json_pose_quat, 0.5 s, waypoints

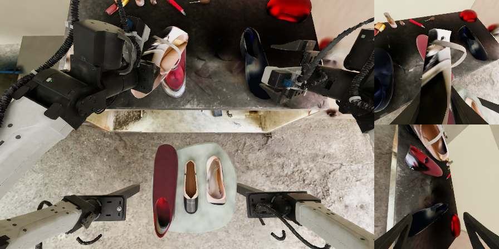R 376 -219 247, 60 59 -54, 71 -9 70, 93. L 390 94 223, 61 -37 -70, -39 -91 14, 41. Camera 135 2 638, 23 -1 -97, -2 -100 1
{"right": {"position": [0.376, -0.219, 0.247], "rotation": [0.048, 0.562, 0.673, 0.479], "gripper": 0.093}, "left": {"position": [0.390, 0.094, 0.223], "rotation": [0.139, 0.909, -0.162, 0.359], "gripper": 0.041}}

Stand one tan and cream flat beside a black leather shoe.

{"right": {"position": [0.448, -0.127, 0.231], "rotation": [0.077, 0.268, 0.695, 0.663]}, "left": {"position": [0.388, 0.095, 0.247], "rotation": [0.106, 0.879, -0.238, 0.400], "gripper": 0.015}}
